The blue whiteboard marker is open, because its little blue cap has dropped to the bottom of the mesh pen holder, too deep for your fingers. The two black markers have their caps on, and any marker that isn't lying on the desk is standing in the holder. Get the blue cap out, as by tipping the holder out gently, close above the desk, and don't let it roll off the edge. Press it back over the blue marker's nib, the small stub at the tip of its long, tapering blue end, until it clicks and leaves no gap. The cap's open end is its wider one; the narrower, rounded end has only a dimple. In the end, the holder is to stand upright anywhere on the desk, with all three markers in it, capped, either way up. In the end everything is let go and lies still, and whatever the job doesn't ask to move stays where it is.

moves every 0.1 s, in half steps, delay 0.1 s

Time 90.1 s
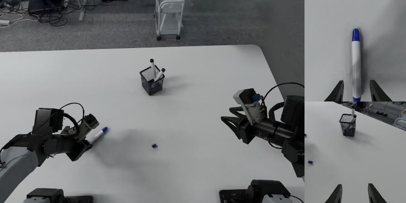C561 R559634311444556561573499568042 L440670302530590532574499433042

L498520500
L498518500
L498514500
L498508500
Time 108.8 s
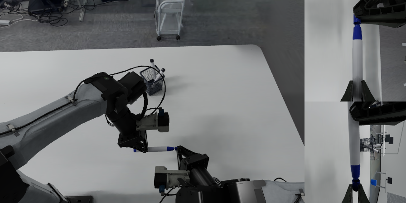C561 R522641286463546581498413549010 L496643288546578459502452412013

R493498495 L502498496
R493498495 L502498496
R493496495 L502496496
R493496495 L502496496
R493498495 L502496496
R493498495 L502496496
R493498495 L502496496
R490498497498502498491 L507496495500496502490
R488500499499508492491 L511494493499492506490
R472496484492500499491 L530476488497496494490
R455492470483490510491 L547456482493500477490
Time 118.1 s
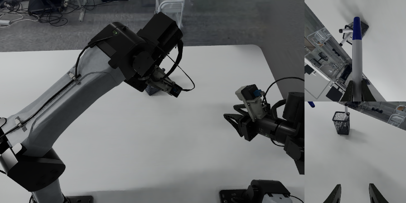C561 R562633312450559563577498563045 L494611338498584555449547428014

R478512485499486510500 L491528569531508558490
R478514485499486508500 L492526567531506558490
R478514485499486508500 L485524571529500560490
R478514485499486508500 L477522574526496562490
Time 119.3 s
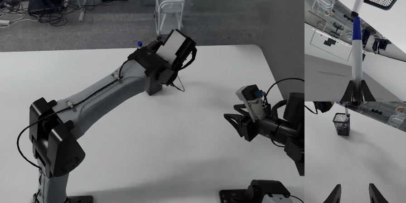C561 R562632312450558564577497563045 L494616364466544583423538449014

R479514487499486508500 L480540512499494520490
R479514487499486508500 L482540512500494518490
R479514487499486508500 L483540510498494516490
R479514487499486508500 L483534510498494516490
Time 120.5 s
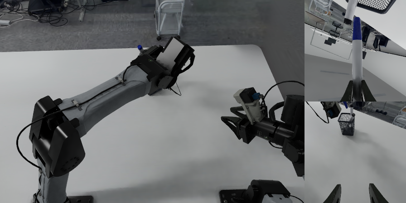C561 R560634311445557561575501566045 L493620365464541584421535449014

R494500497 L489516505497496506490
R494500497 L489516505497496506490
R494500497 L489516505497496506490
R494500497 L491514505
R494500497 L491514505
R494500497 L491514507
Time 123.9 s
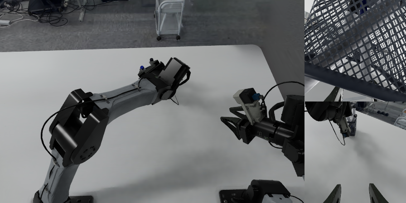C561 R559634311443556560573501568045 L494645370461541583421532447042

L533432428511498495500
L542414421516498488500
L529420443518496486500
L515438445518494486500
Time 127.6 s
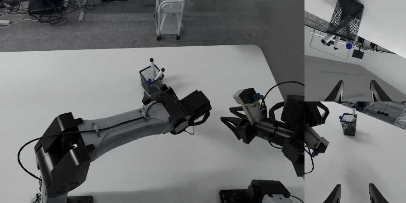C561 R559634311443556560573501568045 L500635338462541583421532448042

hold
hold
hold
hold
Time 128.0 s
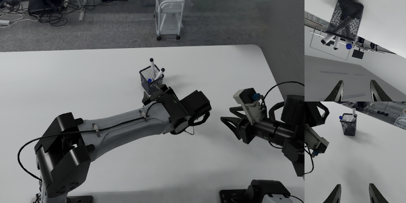C561 R559634311443556560573501568045 L500635338462541583421532448042

hold
hold
hold
hold
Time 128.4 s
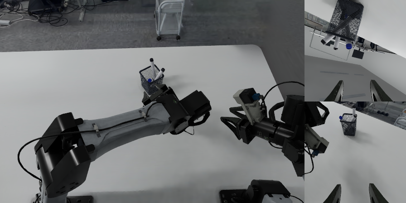C561 R559634311443556560573501568045 L500635338462541583421532448042

hold
hold
hold
hold
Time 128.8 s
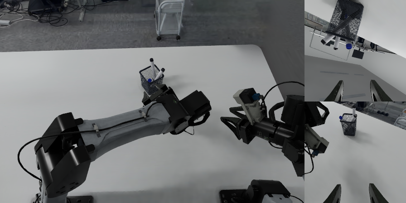C561 R559634311443556560573501568045 L500635338462541583421532448042

done
